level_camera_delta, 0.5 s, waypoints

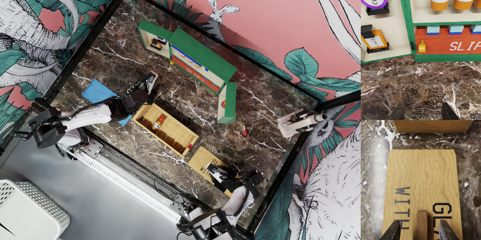R 151 1181 -89, -49 79 37, 60 0 80, 40. L -114 1093 299, 48 51 71, 82 3 -57, 41. Camera 1229, 0 99 12, 100 0 0

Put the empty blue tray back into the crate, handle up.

R500500500500500500501 L337546454432502544495
